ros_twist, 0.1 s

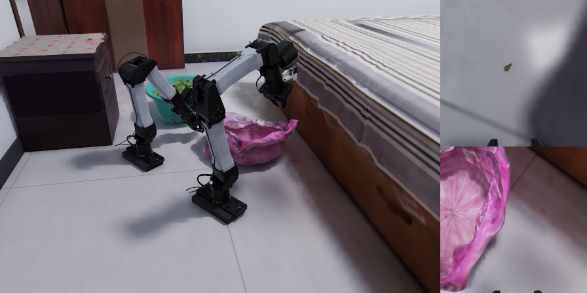R 272 -272 324, 48 1 -88, 0 -100 -1, 23. L 323 206 36, 57 -15 -81, -25 -97 0, 24. Camera -697 -878 797, 63 59 -50, 68 -73 0

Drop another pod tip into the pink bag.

right_twist: {linear: {x: 0.000, y: 0.000, z: 0.000}, angular: {x: 0.00, y: 0.00, z: 0.00}}
right_gripper: {position: 0.024}
left_twist: {linear: {x: 0.039, y: -0.003, z: -0.018}, angular: {x: -0.03, y: -0.05, z: 0.04}}
left_gripper: {position: 0.024}
